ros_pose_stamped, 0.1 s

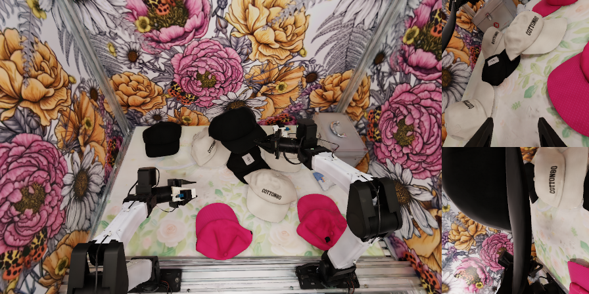R 423 -87 243, 36 90 -22, -19 -16 -97, 5. L 275 165 142, 37 -83 -41, -81 -7 -59, 49. Camera -133 58 866, 65 0 -76, -2 -100 -1
right_pose: {position: {x: 0.4228, y: -0.0871, z: 0.2427}, orientation: {x: -0.758, y: 0.192, z: -0.083, w: 0.618}}
right_gripper: {position: 0.0052}
left_pose: {position: {x: 0.2745, y: 0.1648, z: 0.1423}, orientation: {x: 0.505, y: -0.670, z: 0.529, w: 0.122}}
left_gripper: {position: 0.0493}

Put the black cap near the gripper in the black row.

right_pose: {position: {x: 0.4226, y: -0.0870, z: 0.2428}, orientation: {x: -0.758, y: 0.192, z: -0.083, w: 0.618}}
right_gripper: {position: 0.0000}
left_pose: {position: {x: 0.2739, y: 0.1518, z: 0.1773}, orientation: {x: 0.376, y: -0.695, z: 0.611, w: 0.049}}
left_gripper: {position: 0.0497}
